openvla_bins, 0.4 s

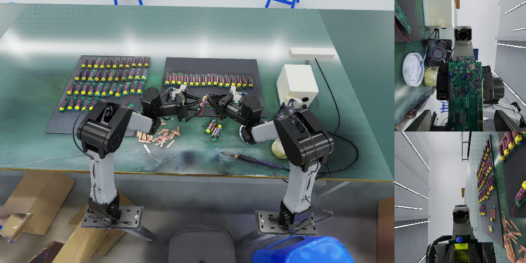R 48 -133 863, -80 -51 33, 1 54 84, 14. L 8 -101 846, 99 -12 7, 0 -51 -86, 63. Camera 836, 0 -52 -86

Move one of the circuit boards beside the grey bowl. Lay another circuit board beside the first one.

147 143 123 127 130 125 20 100 125 131 130 126 129 177
